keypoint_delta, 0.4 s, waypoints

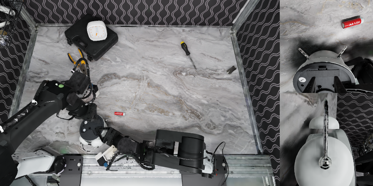R -157 799 132, -84 29 45, -27 -96 10, 54. L -192 760 189, 27 96 -11, 92 -29 -26, 29. Camera 852, 1 93 37, 100 -1 0

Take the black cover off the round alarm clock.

R501503500491466503512544495 L497510503501499500509498494
